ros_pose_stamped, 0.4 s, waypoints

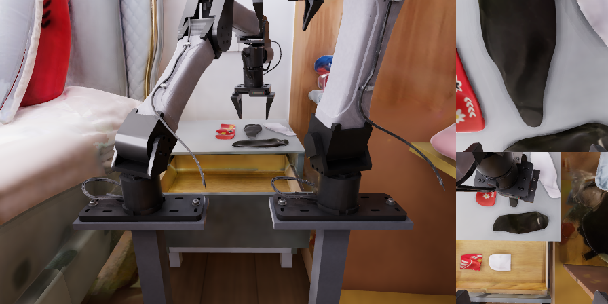R 276 -101 634, 47 0 -88, 1 -100 0, 92. L 439 -47 394, 2 -2 -100, -21 -98 1, 78. Camera -409 -1 594, 93 4 -35, 3 -100 -3
right_pose: {position: {x: 0.2761, y: -0.1014, z: 0.6345}, orientation: {x: -0.970, y: -0.004, z: -0.242, w: 0.001}}
right_gripper: {position: 0.0920}
left_pose: {position: {x: 0.4386, y: -0.0472, z: 0.3941}, orientation: {x: 0.995, y: -0.103, z: 0.013, w: 0.007}}
left_gripper: {position: 0.0781}

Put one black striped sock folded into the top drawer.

right_pose: {position: {x: 0.2761, y: -0.1016, z: 0.6345}, orientation: {x: -0.970, y: -0.003, z: -0.242, w: 0.001}}
left_pose: {position: {x: 0.4492, y: -0.0484, z: 0.3932}, orientation: {x: 0.997, y: -0.074, z: 0.013, w: 0.007}}
left_gripper: {position: 0.0785}
